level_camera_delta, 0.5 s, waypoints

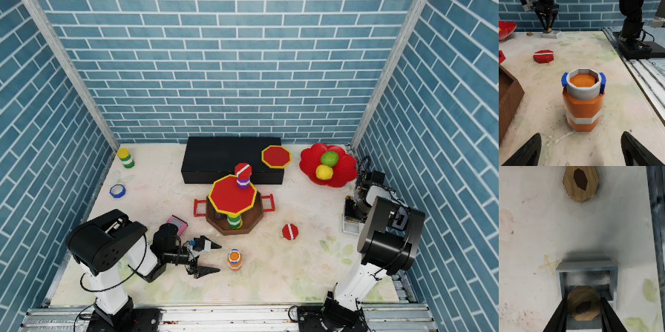R 399 848 452, 6 98 20, 97 -1 -25, 29. L -98 837 293, 96 27 1, 1 -1 -100, 74. Camera 890, 1 77 64, 100 -1 0

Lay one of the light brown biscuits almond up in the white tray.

R504503509506497500498 L500500500500500500501
